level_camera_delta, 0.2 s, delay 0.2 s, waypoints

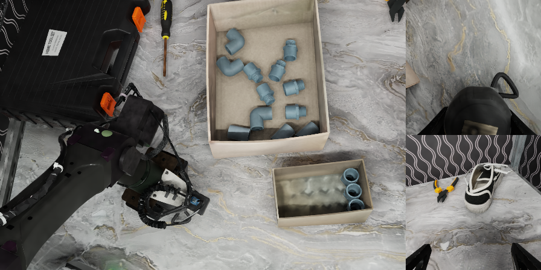R 353 771 372, 18 39 91, 96 13 -24, 95. L -179 809 206, 26 96 -5, -48 8 -87, 68. Camera 868, -14 92 36, 99 15 0

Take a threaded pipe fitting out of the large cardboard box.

R500500500 L490527497489522499480
